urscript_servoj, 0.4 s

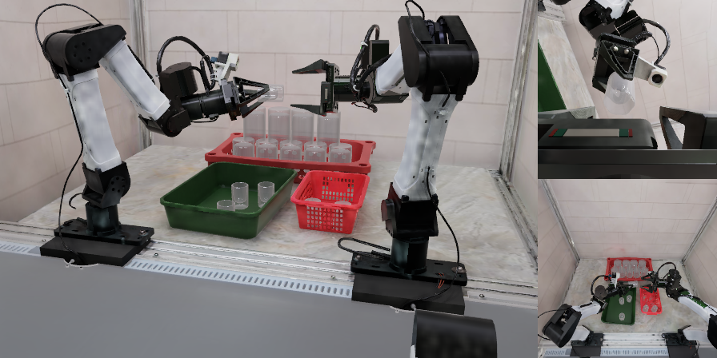R joints 20 76 45 24 -66 98, 268 -46 298, 6 100 -6, 26 4 97, 71. L joints -30 79 26 69 41 -43, 261 30 289, 30 -93 21, 83 15 -53, 40. Camera -870 -264 489, 92 23 -33, 24 -97 0
servoj([0.3536, 1.3293, 0.7931, 0.4177, -1.1598, 1.7169]) # right
rq_move(61) # right
servoj([-0.5150, 1.3865, 0.4519, 1.2104, 0.7127, -0.7544]) # left
rq_move(145) # left

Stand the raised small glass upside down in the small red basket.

servoj([0.3549, 1.3525, 0.7598, 0.4675, -1.1348, 1.7547]) # right
rq_move(64) # right
servoj([-0.5101, 1.3923, 0.4494, 1.2580, 0.7306, -0.7504]) # left
rq_move(175) # left
